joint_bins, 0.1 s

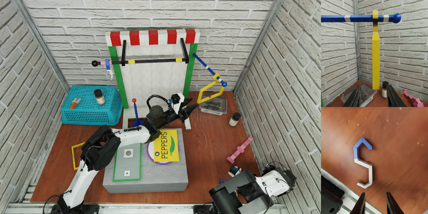R joints -68 70 35 -60 -15 -112, 94 -427 54, 20 15 -97, 68 -73 2, 30. L joints -47 132 92 55 15 -4, 408 -206 278, 44 -86 25, -89 -45 1, 36. Camera -115 -57 903, 62 0 -78, 0 -100 1

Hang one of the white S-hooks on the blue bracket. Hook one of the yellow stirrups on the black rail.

130 128 124 133 128 131 84 127 130 134 124 128 128 102
